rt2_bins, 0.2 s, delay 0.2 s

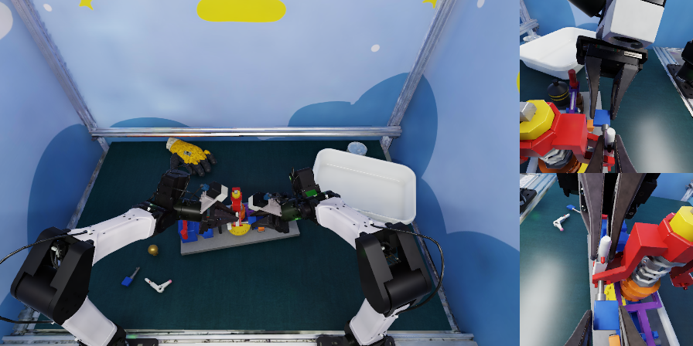R 315 -49 137, 5 86 -51, 99 2 13, 23. L 307 12 166, 3 -95 -33, -100 -5 6, 10. Camera -125 -58 883, 64 -1 -77, -1 -100 0

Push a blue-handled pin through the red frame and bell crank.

0 127 130 128 129 127 130 255 128 128 128 128 128 128 242
